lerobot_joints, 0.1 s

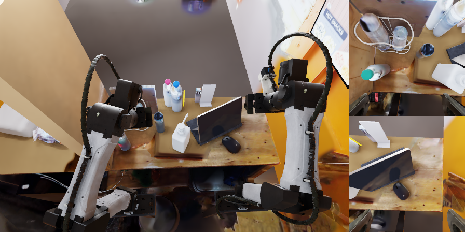R joints -12 78 98 -83 -6 -12, 282 -272 310, 46 1 -89, 3 -100 0, 93. L joints -19 71 89 -80 -10 -20, 255 174 296, 49 1 -87, 6 -100 2, 93. Camera -83 34 894, 49 0 -87, -3 -100 -2
{"right_j1.pos": -11.7, "right_j2.pos": 78.1, "right_j3.pos": 98.1, "right_j4.pos": -83.0, "right_j5.pos": -5.9, "right_j6.pos": -11.9, "right_grip.pos": 100, "left_j1.pos": -19.0, "left_j2.pos": 70.6, "left_j3.pos": 88.6, "left_j4.pos": -80.0, "left_j5.pos": -10.0, "left_j6.pos": -20.1, "left_grip.pos": 100}

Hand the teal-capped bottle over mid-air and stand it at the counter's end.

{"right_j1.pos": -11.7, "right_j2.pos": 78.1, "right_j3.pos": 98.1, "right_j4.pos": -83.0, "right_j5.pos": -5.9, "right_j6.pos": -11.9, "right_grip.pos": 100, "left_j1.pos": -24.9, "left_j2.pos": 61.9, "left_j3.pos": 78.4, "left_j4.pos": -74.9, "left_j5.pos": -22.7, "left_j6.pos": -34.0, "left_grip.pos": 85}
